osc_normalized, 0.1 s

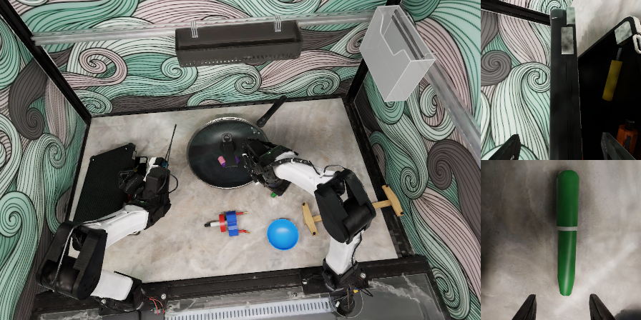R 312 -170 65, 18 -19 -97, -71 -70 0, 43. L 352 316 133, 68 67 -31, -4 -39 -92, 67. Camera -116 -31 968, 52 -2 -86, -9 -100 -3

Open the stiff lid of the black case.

[0.000, 0.000, 0.000, 0.000, 0.000, 0.000, 0.09, 0.023, 0.014, -0.010, 0.001, 0.000, -0.004, -0.43]
